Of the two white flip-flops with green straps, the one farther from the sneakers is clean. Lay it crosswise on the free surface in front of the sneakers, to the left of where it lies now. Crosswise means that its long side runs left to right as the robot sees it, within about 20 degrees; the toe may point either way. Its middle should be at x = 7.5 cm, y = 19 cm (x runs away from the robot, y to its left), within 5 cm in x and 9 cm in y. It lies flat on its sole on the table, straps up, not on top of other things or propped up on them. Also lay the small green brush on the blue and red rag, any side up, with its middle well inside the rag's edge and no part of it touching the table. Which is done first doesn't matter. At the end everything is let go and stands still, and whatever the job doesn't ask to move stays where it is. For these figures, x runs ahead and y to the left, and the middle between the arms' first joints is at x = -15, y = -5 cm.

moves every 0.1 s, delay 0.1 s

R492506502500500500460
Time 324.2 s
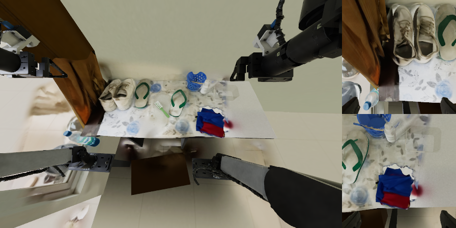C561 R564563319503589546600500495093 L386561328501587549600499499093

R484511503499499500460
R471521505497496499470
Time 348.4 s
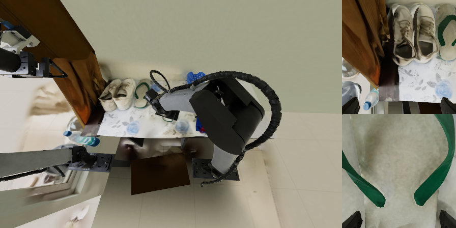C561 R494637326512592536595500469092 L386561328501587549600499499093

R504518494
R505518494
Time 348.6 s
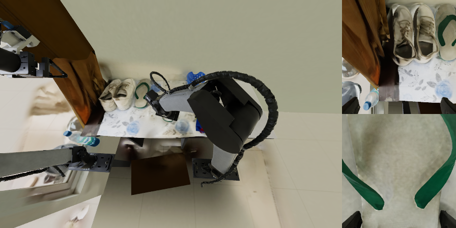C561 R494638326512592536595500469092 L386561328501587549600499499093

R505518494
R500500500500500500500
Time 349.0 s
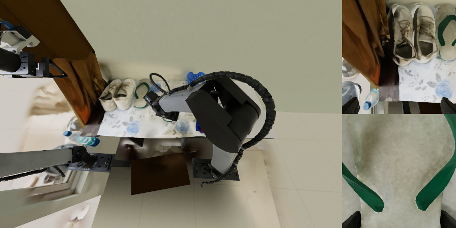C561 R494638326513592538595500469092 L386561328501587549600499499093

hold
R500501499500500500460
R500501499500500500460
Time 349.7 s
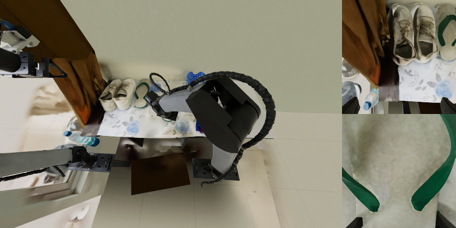C561 R494638326513592537595499469077 L386561328501587549600499499093

R500492498
R499484496
R499467492
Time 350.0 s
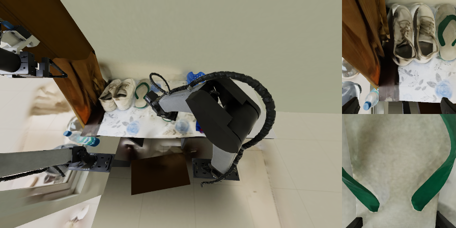C561 R494638326513592537595499469077 L386561328501587549600499499093

R498452490
R498432488501491502490
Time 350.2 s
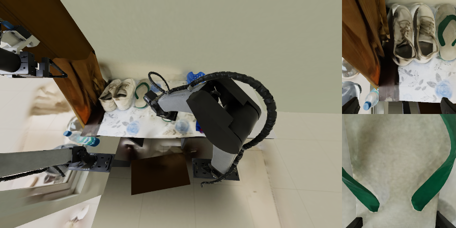C561 R494636325514592536595498469077 L386561328501587549600499499093

R499422485502483502490
R496425482501470501490
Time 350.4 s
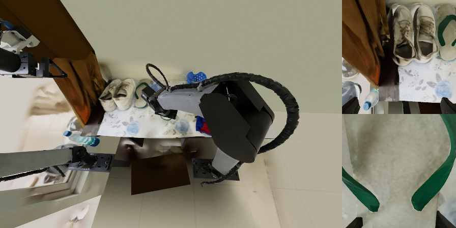C561 R493626324511592538596500472077 L386561328501587549600499499093

R491432479500459498490
R478445478499452497490
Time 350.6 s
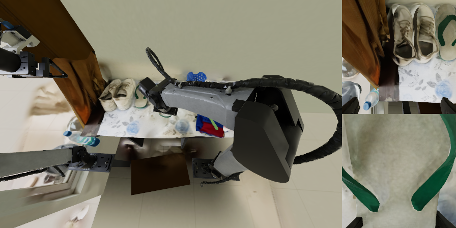C561 R492613322504591541599502485077 L386561328501587549600499499093

R467453478499448497490
R455464479499447498490
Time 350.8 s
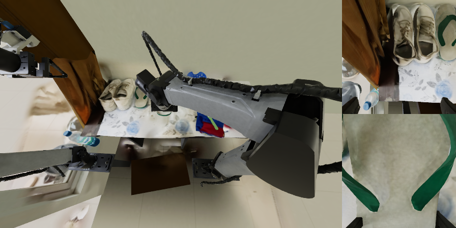C561 R489605319496591540600501507077 L386561328501587549600499499093

R447471479500446499490
R441481482500446500490
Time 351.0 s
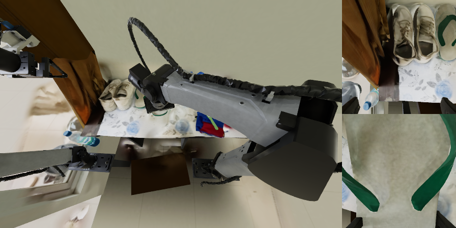C561 R482599316487592538595500531077 L386561328501587549600499499093

R437493484500446499490
R436500484500446499490
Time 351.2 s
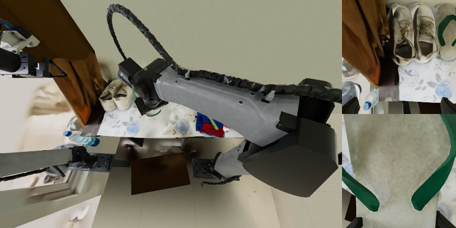C561 R473596314479592534584500554077 L386561328501587549600499499093

R435500484500446501490
R435500484500446503490
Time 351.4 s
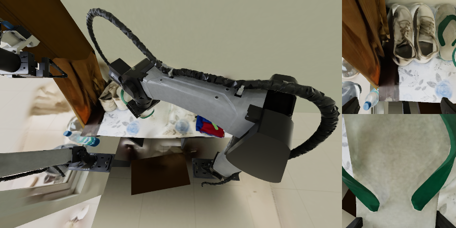C561 R464598312474593527568498573077 L386561328501587549600499499093

R435501485500446504490
R437518487500449504490
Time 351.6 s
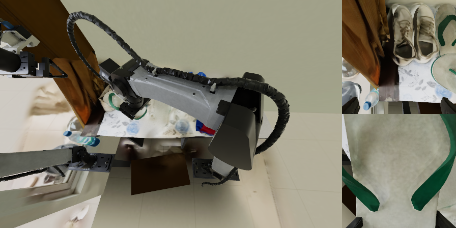C561 R454599311469593519549498587077 L386561328501587549600499499093

R439534487499453504490
R454552491498466503490
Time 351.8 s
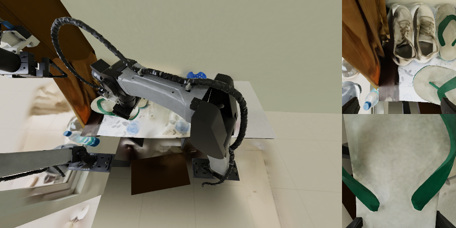C561 R444602311465593512527498596077 L386561328501587549600499499093

R465559496499478505490
R476553502500487507490
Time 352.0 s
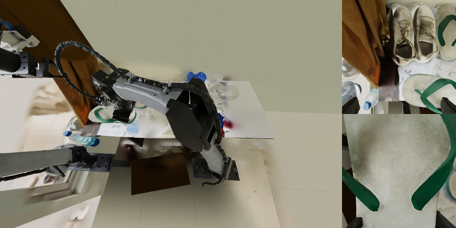C561 R439613309467594505512499599077 L386561328501587549600499499093

R481547505500492508490
R482537507500494509490
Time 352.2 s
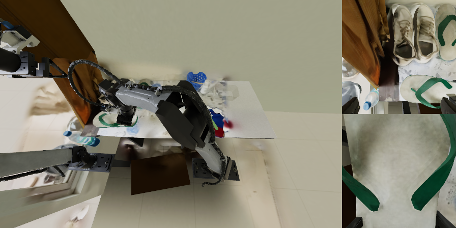C561 R437623309468595503508499600077 L386561328501587549600499499093

R483531507500496509490
R486524505499496508490
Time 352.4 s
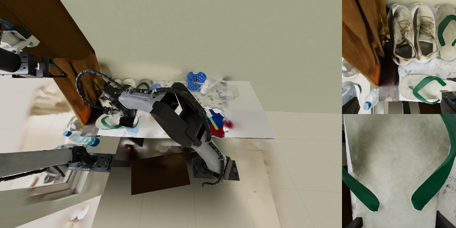C561 R436629310467594503506499600077 L386561328501587549600499499093

R487519504499496508490
R489516504498497507490
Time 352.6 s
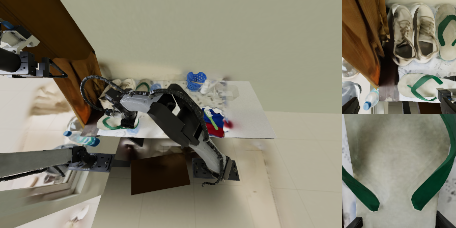C561 R435633311466594503505498600077 L386561328501587549600499499093

R492515503498497507490
R494513502498497506490
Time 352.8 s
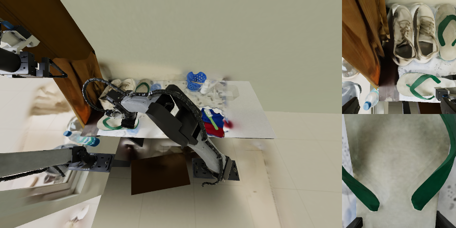C561 R434635311465594504505498600077 L386561328501587549600499499093

R495512501498498505490
R496510501497498504490
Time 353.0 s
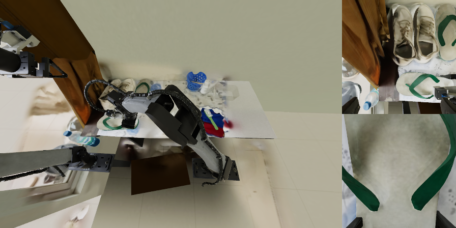C561 R433637312463593504504498600077 L386561328501587549600499499093

R497509500497498504490
R499508499497498503490
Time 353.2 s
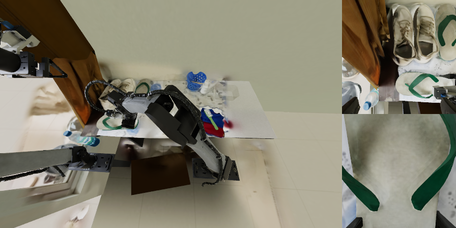C561 R433637312463593504504497600077 L386561328501587549600499499093

R499507499497498503490
R500507499497498502490
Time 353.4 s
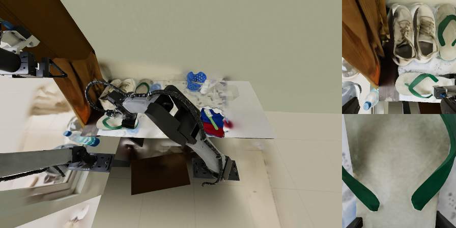C561 R433637312462593504504497600077 L386561328501587549600499499093

R500507499497498502490
R500507499497498502490
R500506499497498502490
R500506499497498502490
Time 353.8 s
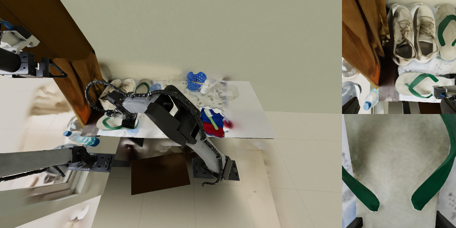C561 R433637312462593504504498600077 L386561328501587549600499499093

R500506498497498502490
R500505498498498502490
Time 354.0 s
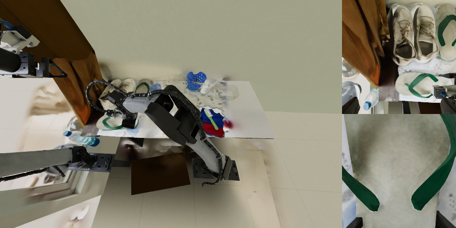C561 R432638312462592503504498600077 L386561328501587549600499499093

R500505498498498502490
R500505498498498502490
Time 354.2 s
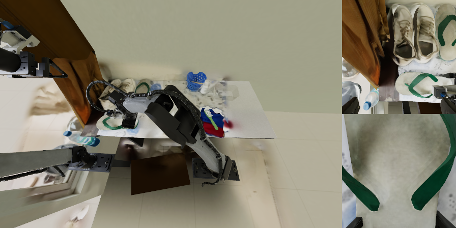C561 R432638312462592503504498600077 L386561328501587549600499499093

R500505498498499501490
R500504498498499501490
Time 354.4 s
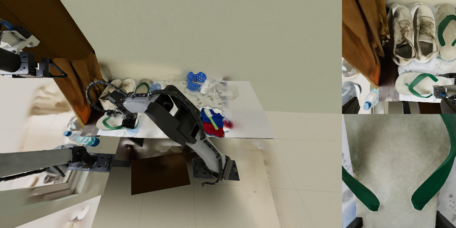C561 R432638312461592503504498600077 L386561328501587549600499499093

R500504498498499501490
R500504498498499501490
R500504498498499501490
R500505498497499501490
R500504498498499501490
R501504498
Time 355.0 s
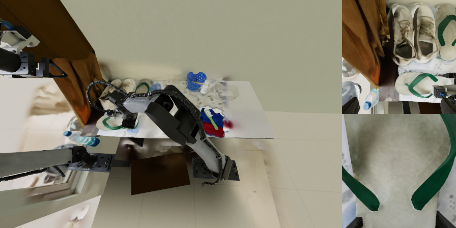C561 R432638312461592503504499600077 L386561328501587549600499499093

R501503498
R501503498
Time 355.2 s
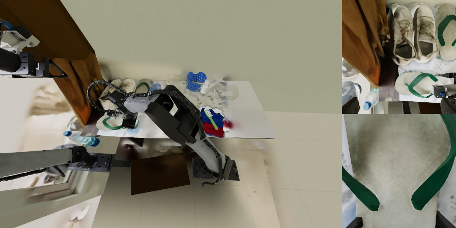C561 R432638312461592502504499600077 L386561328501587549600499499093

R501502498
R501502498
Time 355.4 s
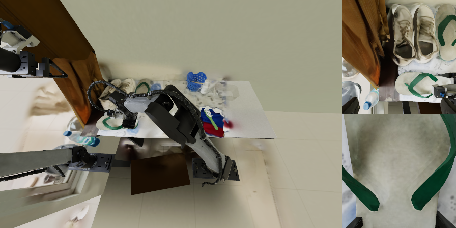C561 R432638312461592502504499600077 L386561328501587549600499499093

R501502498499499500517
R501502498499499500517
